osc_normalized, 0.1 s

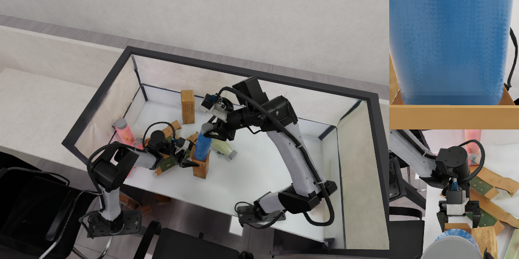R 225 -90 389, 17 72 -68, 93 -35 -13, 43. L 218 -58 165, -39 -92 1, -92 39 2, 61. Camera -118 -24 982, 50 -3 -86, -7 -100 -1

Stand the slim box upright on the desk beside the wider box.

[-0.003, 0.015, -0.001, -0.018, -0.004, -0.006, 0.28, 0.000, 0.000, 0.000, 0.000, 0.000, 0.000, -0.10]
